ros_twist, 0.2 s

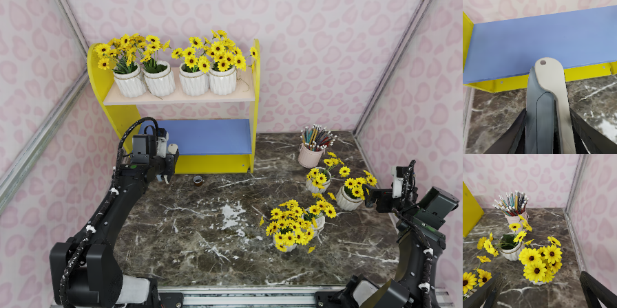R 295 -426 218, 91 4 -42, 3 -100 -2, 94. L 411 276 222, 73 -8 -68, -12 -99 0, 44. Camera -113 44 881, 64 1 -77, 0 -100 -1

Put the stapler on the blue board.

right_twist: {linear: {x: 0.000, y: 0.000, z: 0.000}, angular: {x: 0.00, y: 0.00, z: 0.00}}
right_gripper: {position: 0.094}
left_twist: {linear: {x: 0.143, y: -0.001, z: -0.005}, angular: {x: -0.02, y: -0.02, z: 0.05}}
left_gripper: {position: 0.015}
